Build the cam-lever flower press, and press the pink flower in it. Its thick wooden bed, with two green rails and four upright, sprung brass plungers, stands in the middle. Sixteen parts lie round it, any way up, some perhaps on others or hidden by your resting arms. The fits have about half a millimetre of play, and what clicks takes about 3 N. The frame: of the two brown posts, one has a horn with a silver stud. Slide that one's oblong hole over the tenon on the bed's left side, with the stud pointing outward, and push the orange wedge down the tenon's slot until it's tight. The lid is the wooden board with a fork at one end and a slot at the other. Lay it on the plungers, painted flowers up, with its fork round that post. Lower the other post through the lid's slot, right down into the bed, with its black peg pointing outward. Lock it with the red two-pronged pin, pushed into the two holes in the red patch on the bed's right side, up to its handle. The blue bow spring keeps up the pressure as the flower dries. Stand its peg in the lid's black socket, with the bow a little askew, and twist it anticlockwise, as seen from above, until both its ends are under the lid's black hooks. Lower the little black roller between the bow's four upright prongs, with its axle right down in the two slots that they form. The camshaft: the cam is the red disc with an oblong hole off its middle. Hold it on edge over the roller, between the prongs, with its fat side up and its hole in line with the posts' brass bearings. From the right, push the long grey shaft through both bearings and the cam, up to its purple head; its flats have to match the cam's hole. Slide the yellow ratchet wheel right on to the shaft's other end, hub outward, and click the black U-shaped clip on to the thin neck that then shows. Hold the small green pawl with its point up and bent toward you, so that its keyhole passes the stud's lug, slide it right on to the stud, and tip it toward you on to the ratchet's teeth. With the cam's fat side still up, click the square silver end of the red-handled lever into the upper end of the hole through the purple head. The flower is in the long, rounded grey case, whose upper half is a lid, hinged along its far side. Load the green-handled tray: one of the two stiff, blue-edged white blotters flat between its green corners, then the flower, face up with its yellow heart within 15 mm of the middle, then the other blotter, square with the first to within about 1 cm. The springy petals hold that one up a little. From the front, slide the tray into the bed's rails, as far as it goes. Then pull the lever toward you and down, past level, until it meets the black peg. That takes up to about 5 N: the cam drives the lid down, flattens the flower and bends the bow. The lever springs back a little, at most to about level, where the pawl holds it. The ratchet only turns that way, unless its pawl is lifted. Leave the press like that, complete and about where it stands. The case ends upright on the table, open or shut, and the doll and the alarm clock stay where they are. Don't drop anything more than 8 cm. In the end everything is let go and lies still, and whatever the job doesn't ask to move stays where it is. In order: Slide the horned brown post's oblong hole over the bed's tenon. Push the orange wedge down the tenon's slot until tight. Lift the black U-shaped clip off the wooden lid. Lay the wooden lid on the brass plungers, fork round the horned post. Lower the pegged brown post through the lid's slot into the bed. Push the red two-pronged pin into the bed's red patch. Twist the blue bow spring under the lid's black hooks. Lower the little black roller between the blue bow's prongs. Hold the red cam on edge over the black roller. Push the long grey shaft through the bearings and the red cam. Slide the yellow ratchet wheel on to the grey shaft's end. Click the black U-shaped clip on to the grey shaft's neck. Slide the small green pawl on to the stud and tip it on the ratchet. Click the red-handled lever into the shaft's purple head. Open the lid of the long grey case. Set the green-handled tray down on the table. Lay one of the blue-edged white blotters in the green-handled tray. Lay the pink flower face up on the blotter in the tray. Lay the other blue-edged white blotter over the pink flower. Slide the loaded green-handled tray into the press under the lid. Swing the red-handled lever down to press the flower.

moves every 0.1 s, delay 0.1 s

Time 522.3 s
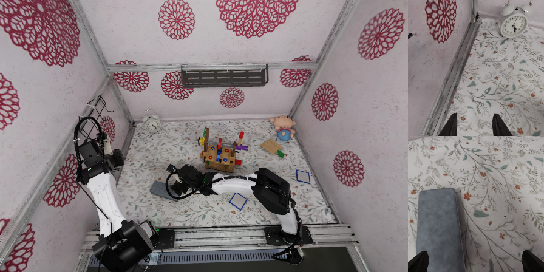C550 R459700343433563539545493589088 L398659358479563574596500527034

R488526481494489494500
R490524484495491495500
R492522485495492495500
R492521486496492496500
R492521486496493496500
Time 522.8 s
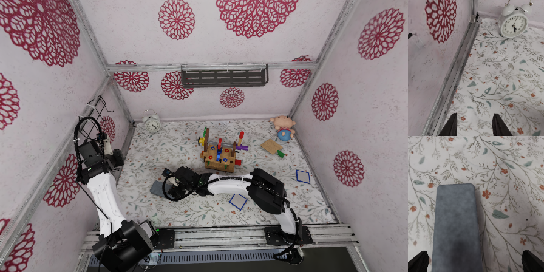C550 R456703339432566531537495593088 L398659358479563574596500527034

R492521487496493496500
R492521487496493496500
R494520488496493496500
R496519490497495496500
R497518492497496496500
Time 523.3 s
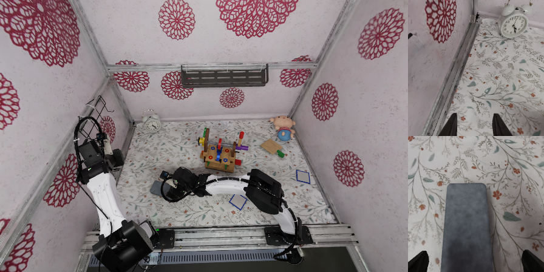C550 R454705336431567526533497594088 L398659358479563574596500527034

R498517493497496496500
R498517493497496496500
R498517494498497497500
R500516495498498497500
R500510496499498498500
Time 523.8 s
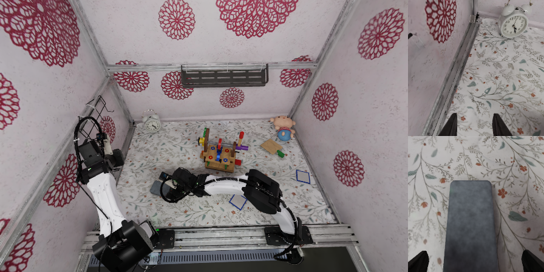C550 R453708335432569524531498595088 L398659358479563574596500527034

R500504498
hold
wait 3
R500504501
R499509501
R499508501
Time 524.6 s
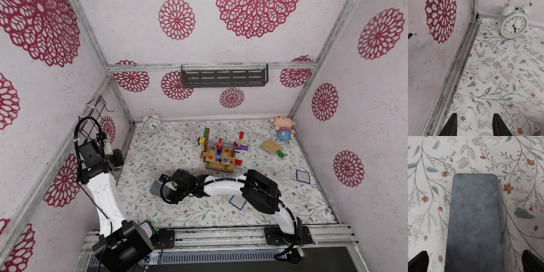C550 R453709334432570522529498596088 L398659358479563574596500527034

R500511500
R500510500
R500510500
R501513500
R502515499
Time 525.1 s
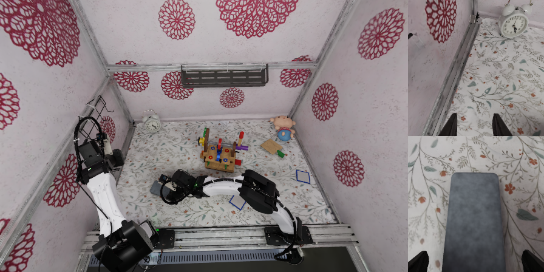C550 R452712335432569522529498596088 L398659358479563574596500527034

R503516499
R503513499
R503510499
R503507499
R503506499
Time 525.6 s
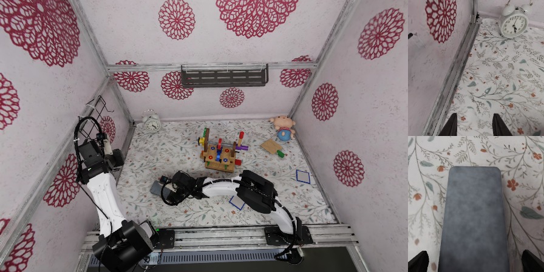C550 R452714335432569522529498596088 L398659358479563574596500527034

R503506499
R503506498
R503505499
R502503499
hold
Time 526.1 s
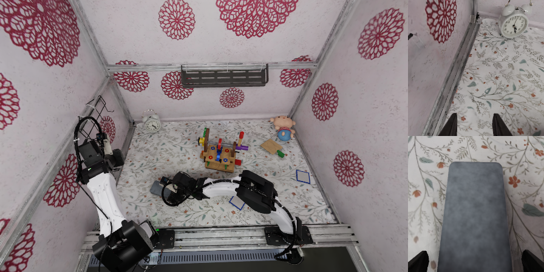C550 R453716334432570522529498596088 L398659358479563574596500527034

hold
hold
R500500501499501500474
R500500500499501500474
R500500500499501500485
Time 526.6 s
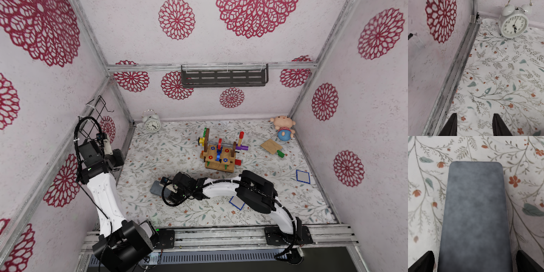C550 R453716334432570522529498596065 L398659358479563574596500527034

hold
hold
hold
R500500500499500500507
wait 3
R501499503496501501500
R502498505492501502500
R502497505488501503500
R502496503484500504500
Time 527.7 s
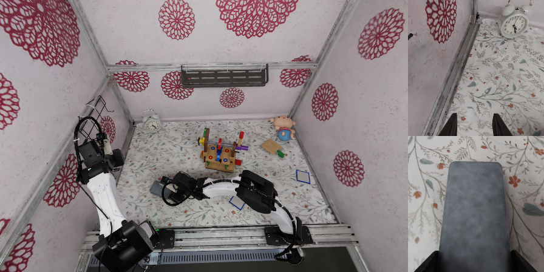C550 R453715335431569520530503595065 L398659358479563574596500527034

R502495503483500504500
R502495503483499505500
R502496503483499504500
R502496503483499505500
R502496503483499505500
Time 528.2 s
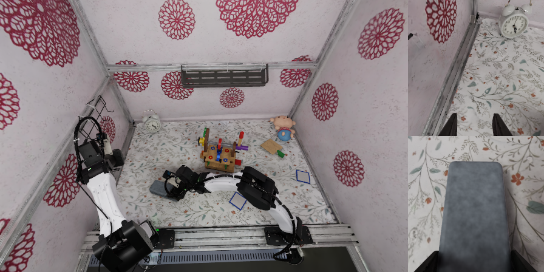C550 R453714335426567506529524592065 L398659358479563574596500527034

R502496503483499505500
R502496503483499505500
R502496503483499505500
R502496504483499505500
R502496504483499505500
